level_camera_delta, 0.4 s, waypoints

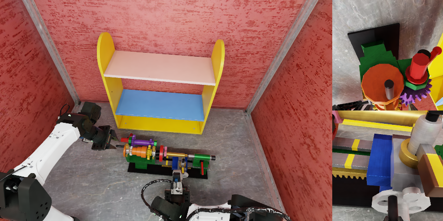R 78 801 283, 11 39 92, 99 -13 -6, 9. L -209 688 400, 45 88 17, 11 -24 96, 35. Camera 882, 2 75 66, 100 -3 0

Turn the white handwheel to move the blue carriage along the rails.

R521498501502502499491 L500500500500500500501
